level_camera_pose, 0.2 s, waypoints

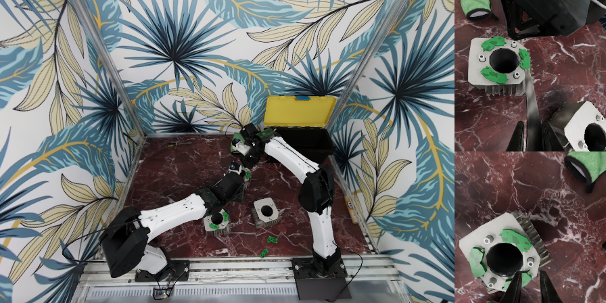R 102 741 516, -18 96 20, 70 -1 71, 19. L 63 721 382, 45 67 60, 89 -28 -35, 17. Camera 880, 1 78 62, 100 -1 0
R525685379482596520570499571019 L516680345545567560589472465017

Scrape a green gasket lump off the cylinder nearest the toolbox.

R525684379482596521571498571020 L514683346541567561591473468000
